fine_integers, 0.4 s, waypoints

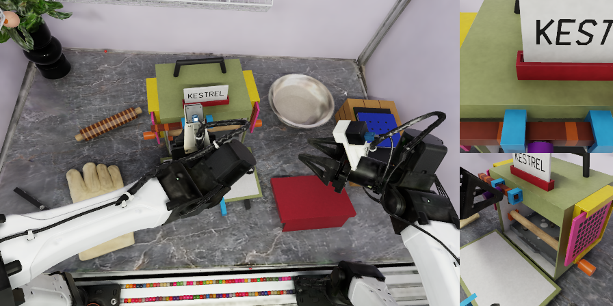R 263 -203 238, 55 79 -28, 82 -57 -1, 41. L 325 39 198, 90 14 -41, 15 -99 -2, 37. Camera 12 22 734, 44 -10 -89, -5 -99 9
26338,-20349,23786,-19018,-9860,-14198,4112,32491,3900,19796,-25539,-1697,-16458,3682

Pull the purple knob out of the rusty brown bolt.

26338,-20349,23786,-19018,-9860,-14198,4024,32668,3679,19263,-25849,-1814,-16456,3601
